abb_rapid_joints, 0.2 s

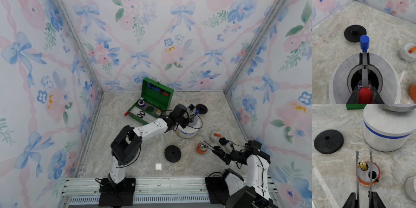R joints -39 48 30 -70 -51 -88, 161 -266 129, 50 60 -63, 76 -65 0, 24. L joints -49 112 84 -9 4 4, 355 -125 175, 47 -66 -59, -82 -57 0, 18. Camera -94 95 902, 61 -2 -79, -1 -100 1
T_ROB_R: MoveAbsJ [-39.3,48.5,29.9,-70.2,-51.4,-88.1], vmax, fine, tool0;
T_ROB_R: g_MoveTo 24.3;
T_ROB_L: MoveAbsJ [-49.5,111.9,83.9,-8.5,4.0,4.0], vmax, fine, tool0;
T_ROB_L: g_MoveTo 17.6;

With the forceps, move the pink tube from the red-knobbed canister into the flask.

T_ROB_R: g_MoveTo 23.7;
T_ROB_L: MoveAbsJ [-49.6,112.1,83.9,-6.8,3.8,3.6], vmax, fine, tool0;
T_ROB_L: g_MoveTo 2.9;
